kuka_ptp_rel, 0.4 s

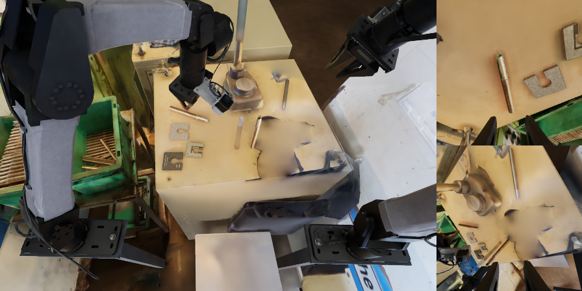R joints -2 87 87 -73 -21 27, 320 -255 219, 26 36 -90, -38 -82 -44, 29. L joints -38 123 104 -71 -9 81, 344 79 80, 10 14 -98, -87 49 -2, 34. Camera -77 -5 535, 53 1 -85, 2 -100 1

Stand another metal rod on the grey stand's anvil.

R: GRIP(29.6)
L: PTP_REL {A1 0.20, A2 2.74, A3 0.88, A4 0.87, A5 -0.11, A6 -2.41}
L: GRIP(35.0)
